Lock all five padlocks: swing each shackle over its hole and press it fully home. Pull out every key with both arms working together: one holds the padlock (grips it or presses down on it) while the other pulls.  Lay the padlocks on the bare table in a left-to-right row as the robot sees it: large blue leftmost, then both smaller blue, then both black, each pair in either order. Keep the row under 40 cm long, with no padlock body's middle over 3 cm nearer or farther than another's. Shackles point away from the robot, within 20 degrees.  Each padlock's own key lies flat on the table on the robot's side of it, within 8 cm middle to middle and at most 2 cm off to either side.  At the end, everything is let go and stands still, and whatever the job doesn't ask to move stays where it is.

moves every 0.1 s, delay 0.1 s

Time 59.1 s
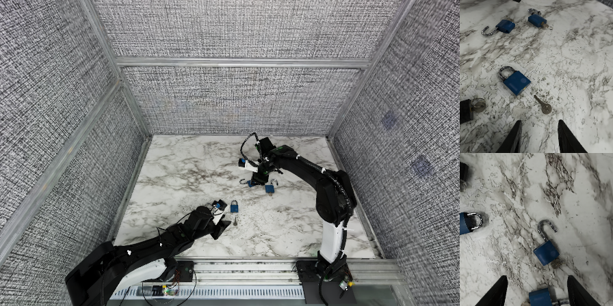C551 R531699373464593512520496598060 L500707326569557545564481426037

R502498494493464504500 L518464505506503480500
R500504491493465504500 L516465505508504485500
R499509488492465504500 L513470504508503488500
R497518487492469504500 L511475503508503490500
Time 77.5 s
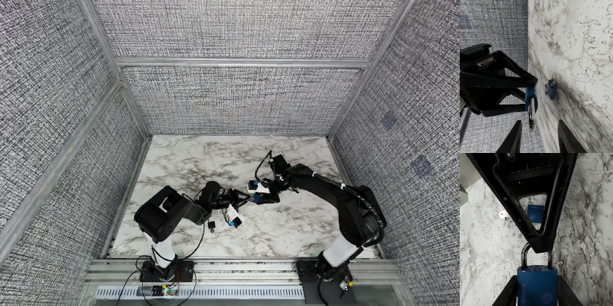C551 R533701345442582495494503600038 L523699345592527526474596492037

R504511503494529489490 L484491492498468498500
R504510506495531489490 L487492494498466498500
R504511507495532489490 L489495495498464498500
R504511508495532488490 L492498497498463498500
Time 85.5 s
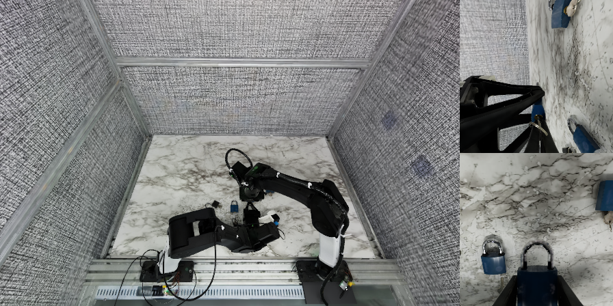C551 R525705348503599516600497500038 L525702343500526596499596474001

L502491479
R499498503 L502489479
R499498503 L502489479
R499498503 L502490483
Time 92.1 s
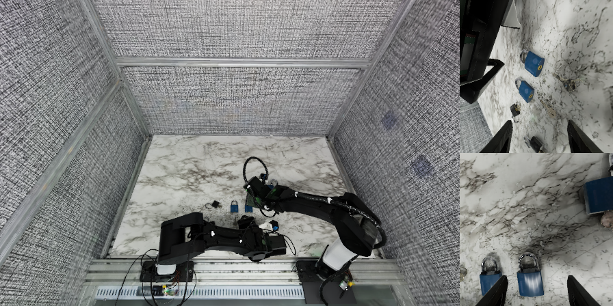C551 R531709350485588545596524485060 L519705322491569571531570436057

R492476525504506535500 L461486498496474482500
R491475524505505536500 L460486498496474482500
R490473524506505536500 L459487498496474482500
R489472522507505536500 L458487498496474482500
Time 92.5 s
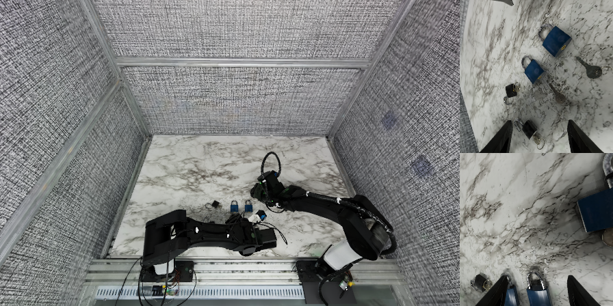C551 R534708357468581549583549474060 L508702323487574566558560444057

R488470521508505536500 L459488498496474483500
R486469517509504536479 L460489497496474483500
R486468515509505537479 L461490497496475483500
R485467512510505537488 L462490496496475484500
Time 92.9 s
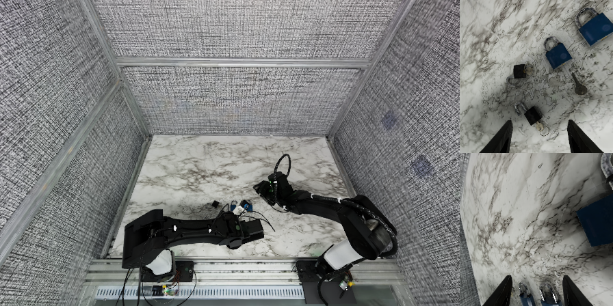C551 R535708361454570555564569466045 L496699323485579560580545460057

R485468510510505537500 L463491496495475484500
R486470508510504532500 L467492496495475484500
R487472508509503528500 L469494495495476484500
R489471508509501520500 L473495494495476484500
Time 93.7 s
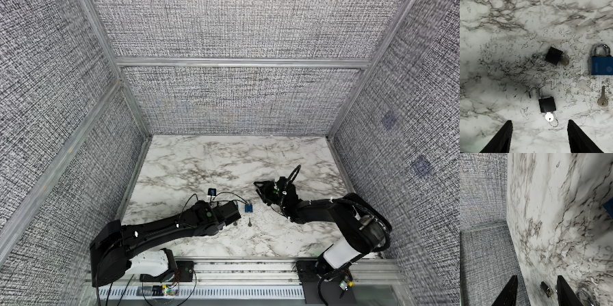C551 R533703364440545566529589466039 L480697324487588546599513503057

R495487500505496504500 L498522495496483488500
R495488500505496504500 L502518497498488490500
R496488500505496504500 L504515499499492493500
R496488500504496504500 L505513500500496495500
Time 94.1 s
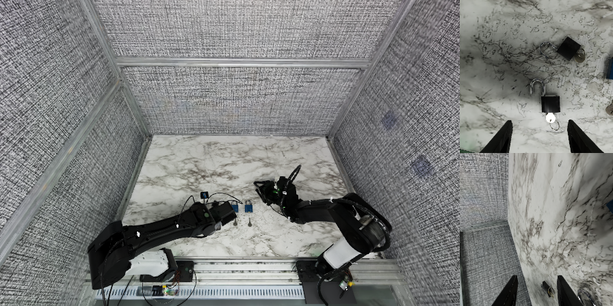C551 R533703364440544567529590466039 L478703323488591541598505518057

R496488500504496504500 L504513500500497497500
R496489500504496504500 L503511500500498497500
R496489500504496504500 L503508501
R496489500504496504500 L502508500
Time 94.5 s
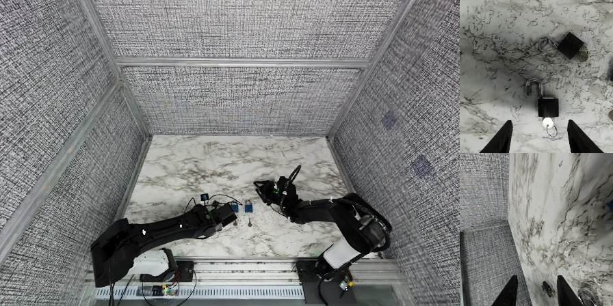C551 R533702364440544567528590466039 L478708323489591540598503520057

R496489500504496504500 L501508500
R496489500504496504500 L501508500
R496490500504497503500 L501506500
R497492499503497502500 L501503500
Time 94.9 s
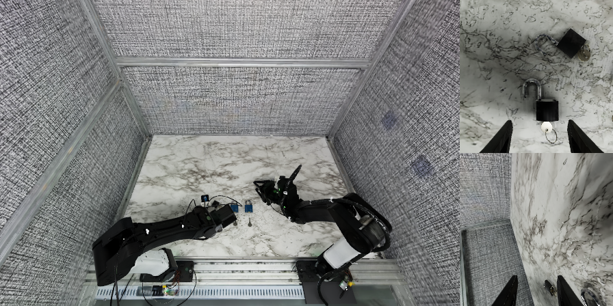C551 R532701364438542566527591468039 L479711323490591541598502520057

R498495500502498501500
R499497500
R499497500 L498499498
R500497500 L498499498
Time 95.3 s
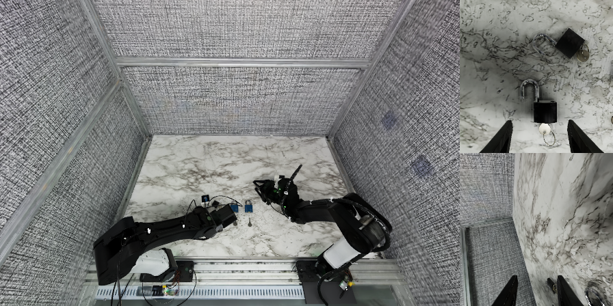C551 R532700364436540566526592469039 L479711323491591541598501520057

R500498500 L498499498
R500498500 L498499499
R500498500 L498499499
R500498500 L498499499
R500498500 L498499499
R500498500 L498499498
R500498500 L498499499
L498499499
L498499499
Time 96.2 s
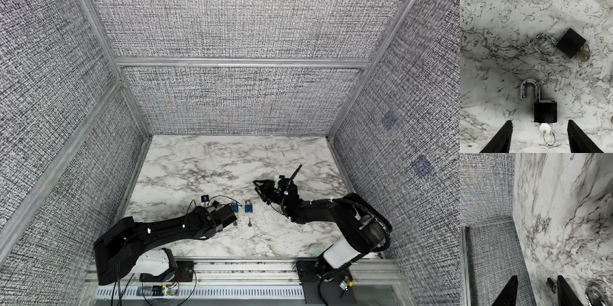C551 R532700364436540566526592470039 L479711323491591540598501521057

L499499499
R500498500 L499499499
R500498500 L499499499
L499499499
R500498501 L499499499
R500498501
R500498501
R500498500
R499498500
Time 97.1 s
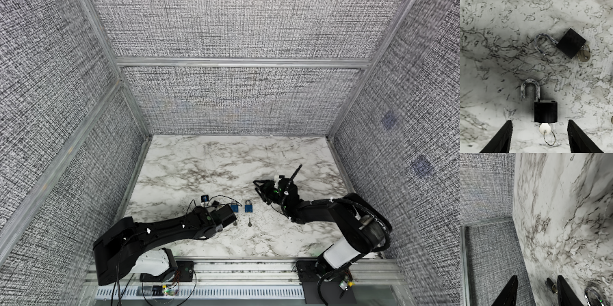C551 R532700364436540566527592470039 L479711323491591540598501521057

R499498500
R500498500
R500498500
R500498500
R499498500 L502503501
R499498500 L503505502
L505511503500501501500
L506517504
L506522504
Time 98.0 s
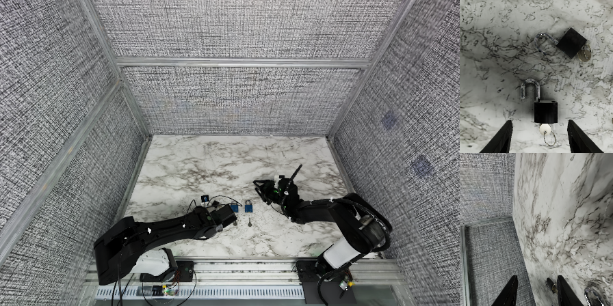C551 R532700364436540566527592470039 L479712323490591540598502521057

L506523504
L506519504
L507516505
L506511505
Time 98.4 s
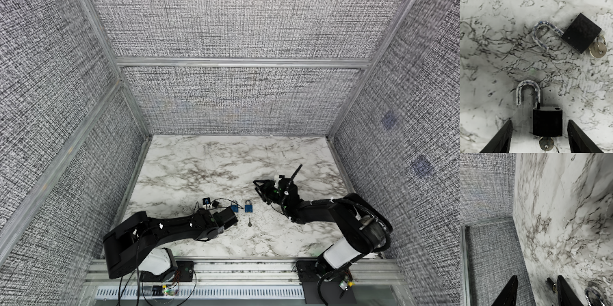C551 R532700364436540566526592470039 L479718323488591539598503521057

L506508504
L504506503
L503505502
L501505502500501500460
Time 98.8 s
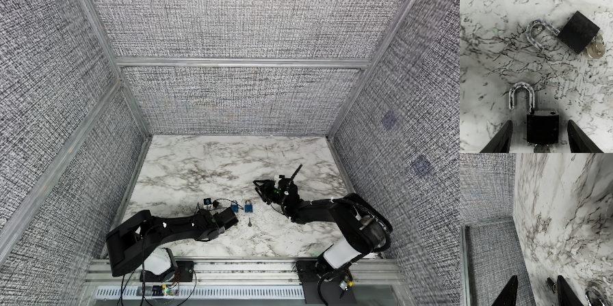C551 R532700364436540566526592470039 L481720324490591540598501521057

L501505501500501500460
L501505501500501500461
L500505501500501501468
L500505501500501501468
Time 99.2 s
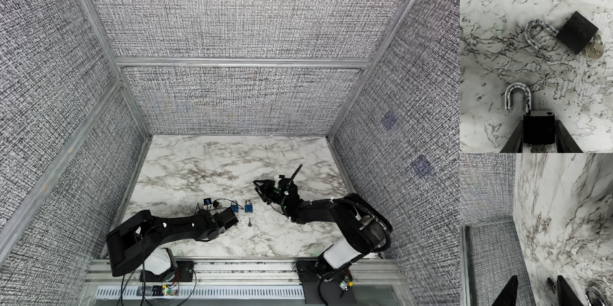C551 R532700364436540566526592470039 L481720324491591540598501521032

L500505501500501501468
R500499501501499500500 L500500501
R500499501501498500500 L500494501
R500500500501495501500 L501483501
R499500500501493501500 L501472501
R499501499501491501500 L504462503501506499490
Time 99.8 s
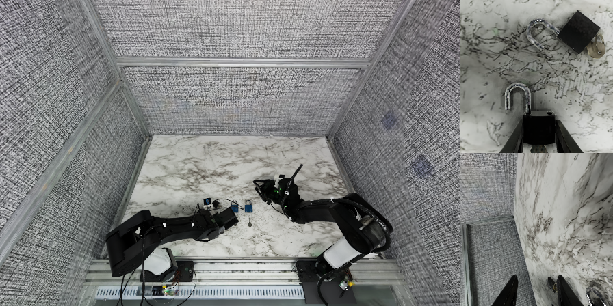C551 R532699364435539565526592472039 L480719324489591540598502521032

R497503498500490501500 L506457504502511498490
R496504497500489501500 L505464504503519499490
R496505498500488501500 L505471505503524500490
R496506498500488501500 L507481507503528500490
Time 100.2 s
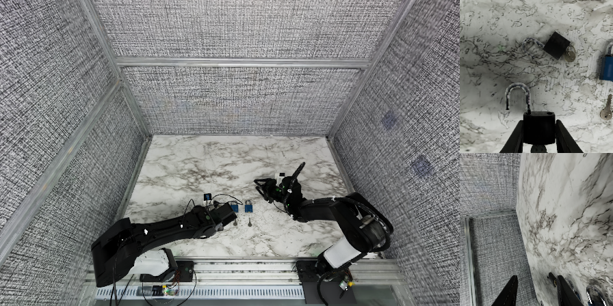C551 R533698364429536561526593475039 L482708325497591542599498511032

R495505499500488501500 L511488509503531499490
R494503499501488502500 L514493511504532498490
R494501500501488502500 L518494512505533497490
R494502499501488502500 L523492514506534496490
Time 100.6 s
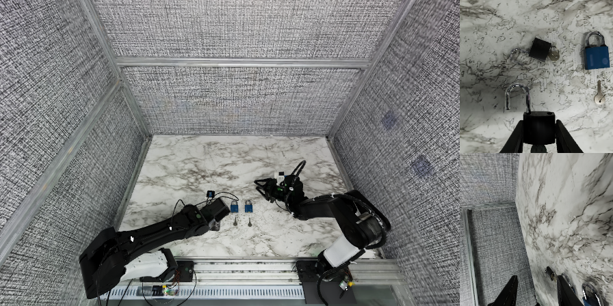C551 R533699364424535555527594477039 L482706326507591541599499486032

R495502499501488501500 L527489516507535494490
R495503497501488501500 L529488518507535493490
R495503495500488501500 L529488518507535493490
R495504490500488501500 L531487519508535492490
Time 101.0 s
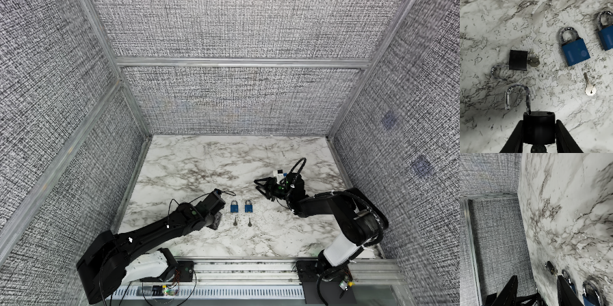C551 R532698364419532548527595481039 L485706329521590538591496459032

R495503486499488501500 L532487519508535492490
R496503482499488501500 L534484521509535491490
R497503478499488501500 L535480523510535490490
R498502473499488501500 L537476525511536489490
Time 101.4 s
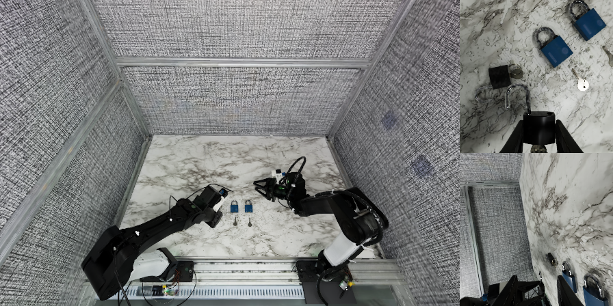C551 R531697361414530541527595486039 L489708331532591528576494435032

R499501468498489501500 L537474526512536488490
R499500467499489501500 L535475524512536488490
R498501467498489501500 L534476522511535488490
R498503468498488501500 L532477520511535488490
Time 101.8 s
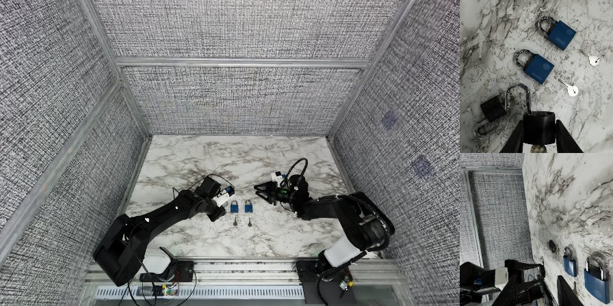C551 R531695354410527534526596490039 L495707336543588519553492416032

R498504469497488501500 L530478519510535489490
R498504470497488501500 L526480515509536489490
R498504472497488501500 L523481512508536490490
R495507477496489500500 L521483508508535490490
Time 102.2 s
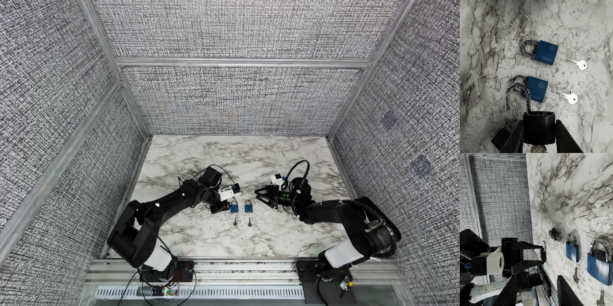C551 R531693348407525527524597494039 L500705341552585508526493404032

R492509481496490500500 L519484505507535490490
R487512486495492499500 L516485502506531490490
R484514490495494499500 L513486501505527490490
R486514494496496499500 L511487500504520491490
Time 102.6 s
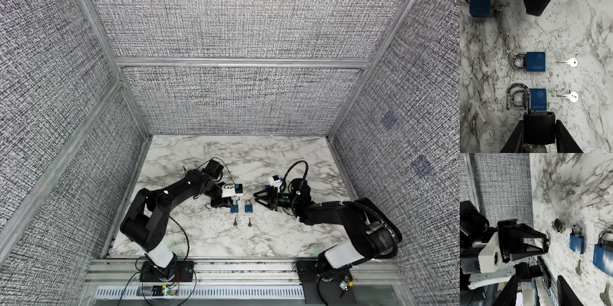C551 R529693344405524520523597496039 L503703343556583495497496400032

R487511499496498499500 L510487500503514492490
R489507503 L510487500502509493490
R488506504 L509487502502506493490
R488507505 L510488503501504493490
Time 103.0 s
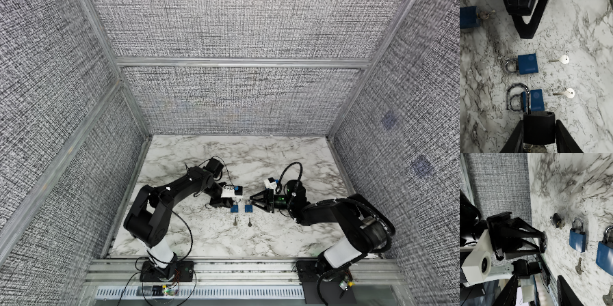C551 R525695342404524517524597496039 L504703342556582489485497401032

R491507504497501499500 L510488504501503493490
R491507504 L510488504501503493490
R491507504 L510488505501503493490
R492507504497500499500 L510488505501503493490
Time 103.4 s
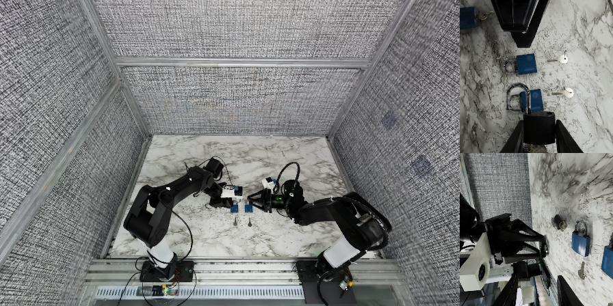C551 R523695342405524517524597496039 L503703342556582489485497401032

R494507504497500499500 L510488505501502493490
R497506503497500499500 L510488505501502493490
R497506502497500499500 L510488505501502493490
R497507502497500499500 L510488505501502493490
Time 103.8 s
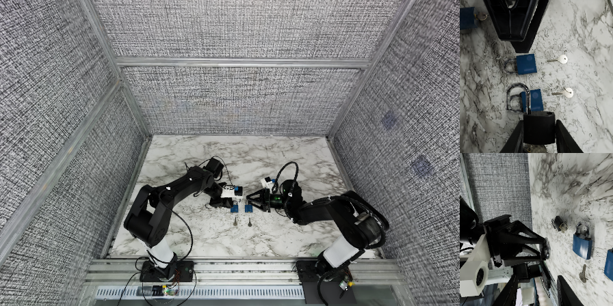C551 R522695343405524517524597496039 L504703342556582488484497401032

R497507502497500499500 L510488505502502493490
R497507501497500499500 L510488505501502493490
R497507501497500499500 L509489505502502494490
R497507501496500499500 L508490505502502494490
R498507501496500499500 L507491504502502494490
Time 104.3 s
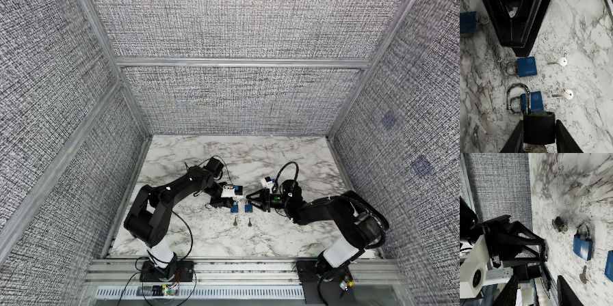C551 R522695343405524518524597496039 L504702342557581488484497401032

R498508501496499499500 L507491504502502495490
R497508501496499499500 L507492504502502495490
R498508501496499499500 L507492504502502495490
R498507501497500499500 L507492504502502495490
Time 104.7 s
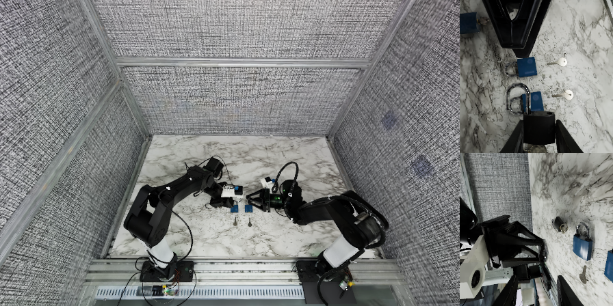C551 R522696343405524518524597496039 L504702342557581488484497401032

R498506501497500499500 L507492504502502495490
R498506501497500499500 L507492504502502495490
R498506501497499499500 L506492505502501495490
R498506501497499499500 L505494504501501496490
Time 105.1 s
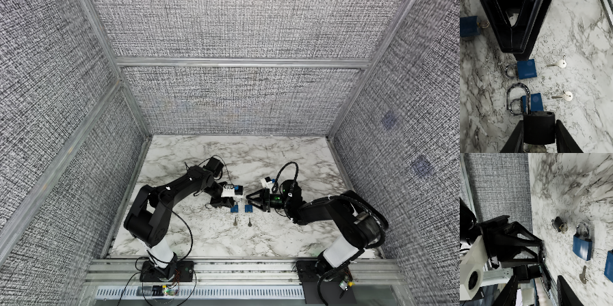C551 R522696343405524518524597496039 L505701342559580488483498402032

R498507501497499499500 L503497503
R498507501497500499500 L502498502
R498507501497500499500 L502499502
R498507501497500499500 L501499502
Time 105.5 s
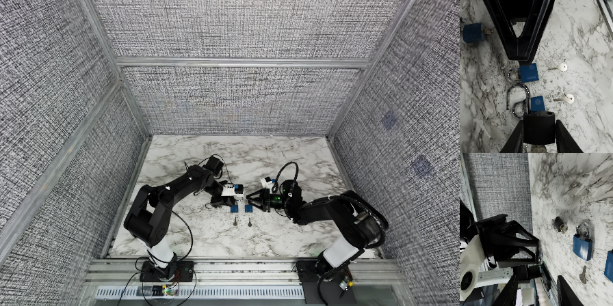C551 R522695343405524518524597496039 L506700342561579488482499402032

R498507501496499499500
R498507500496499499500
R498506501497499499500
R498505501497500499500
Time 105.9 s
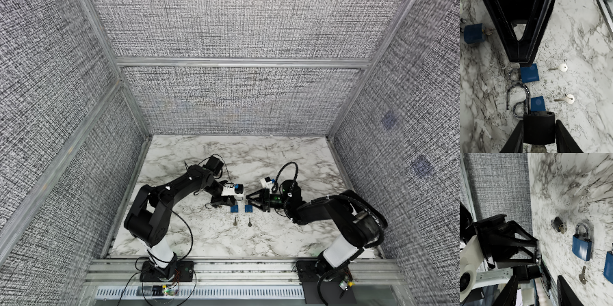C551 R521696343405524518524597496039 L506700343561579488482499402032

R498505501497500499500
R498505501497500499500
R498505500497500499500
R498505500497499499500
R499505500
R499504500
R499505500
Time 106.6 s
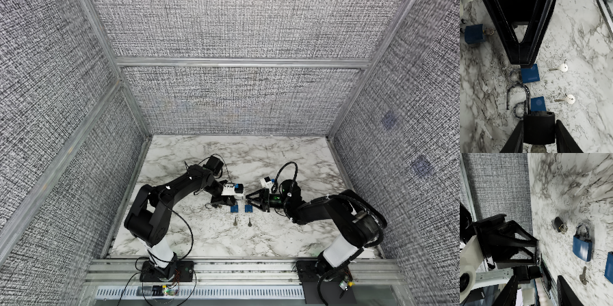C551 R521696343405524518524597495039 L506700343561578488482499402032

R500505500
R496506501
R492507501498500499500
R485509502
R480508502499501500500
R481506504
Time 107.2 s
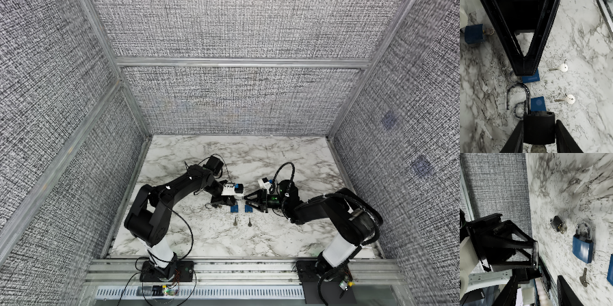C551 R518698343405525516524597494039 L506700343561578488482499402032

R484503506
R491501507
R496500506
R499501504500501500462
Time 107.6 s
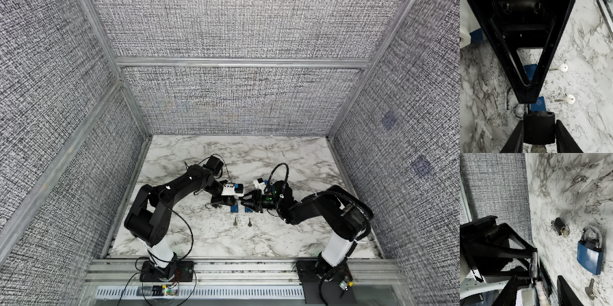C551 R514699344405525517524597494039 L506700343561578488482499402032

R499502502500501500462
R499502502500501500484
R500503502
R500503502
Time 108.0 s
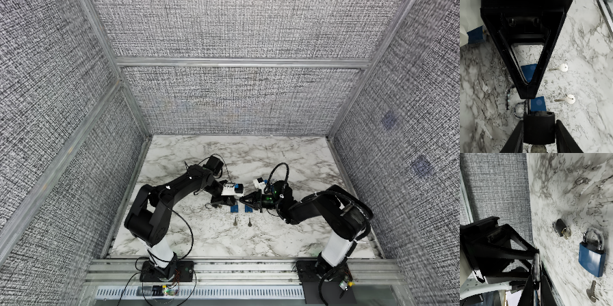C551 R514698344404524517524597495005 L506700343561578488482499402032

R499503502
R500503502517496496497
R500503502534492493497
R499503501556487489497
R499503501570483487496 L500500500
R500504500580481485496 L501500500
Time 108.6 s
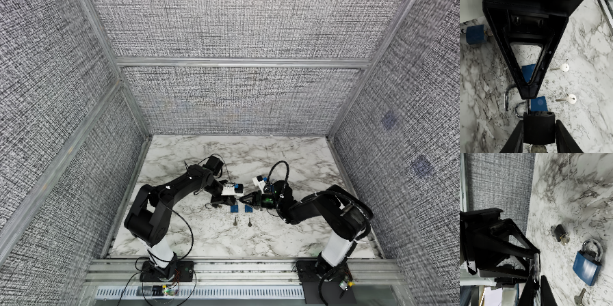C551 R514698344405524518528593523005 L506700343561578488482500402032

R499504500584479484496 L501500500
R499504500586479484496 L501500501
R499504500587478483496
R500504500589478483496 L501500501
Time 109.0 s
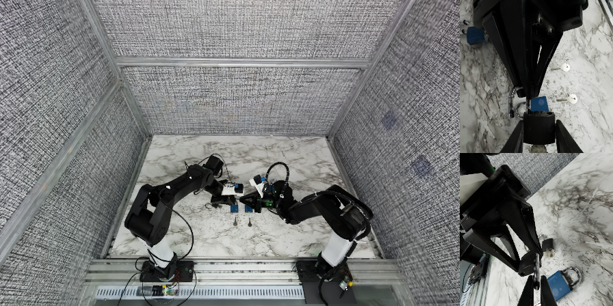C551 R514699344405524519528548583005 L506700344561578489481500402032

R499504499590478483496 L501500501
R499504499591477482496 L501500502
R499504499593477482496
R499504498593476482496 L500500501
